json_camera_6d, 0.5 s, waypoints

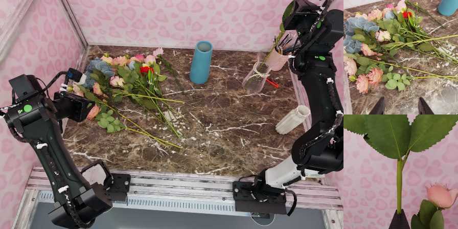R 399 -360 654, -6 -94 34, 100 -5 3, 0. L -283 -41 688, 29 -24 93, 92 35 -20, 41. Camera 871, 0 -46 -89
{"right": {"position": [0.399, -0.360, 0.654], "rotation": [0.014, -0.337, -0.941, 0.998, -0.047, 0.032], "gripper": 0.000}, "left": {"position": [-0.283, -0.041, 0.688], "rotation": [0.278, -0.907, -0.316, 0.916, 0.349, -0.196], "gripper": 0.041}}

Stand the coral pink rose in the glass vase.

{"right": {"position": [0.394, -0.296, 0.770], "rotation": [-0.034, -0.345, -0.938, 0.997, -0.071, -0.010], "gripper": 0.000}, "left": {"position": [-0.283, -0.041, 0.687], "rotation": [0.278, -0.907, -0.317, 0.916, 0.349, -0.196], "gripper": 0.040}}
